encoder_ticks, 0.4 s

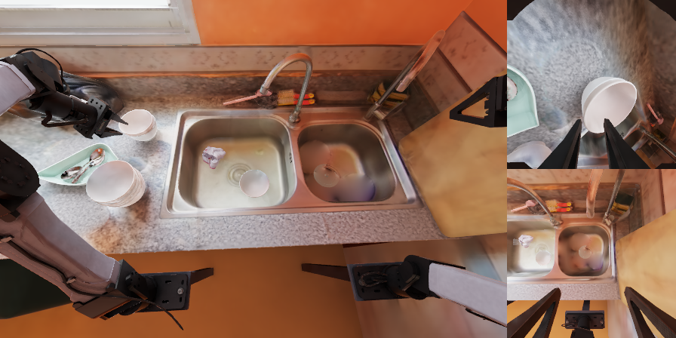R joints -14 75 99 -84 -6 -11, 273 -353 515, 50 0 -87, 0 -100 0, 92. L joints 24 123 103 -58 22 -32, 445 443 281, 32 -26 -91, 73 -55 41, 33. Camera 62 56 748, 44 -4 -90, -4 -100 2
1892,2906,3179,1090,1979,1918,92,2321,3444,3214,1393,2298,1689,33

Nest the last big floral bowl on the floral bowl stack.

1892,2906,3179,1090,1979,1918,92,2295,3376,3175,1347,2300,1702,34
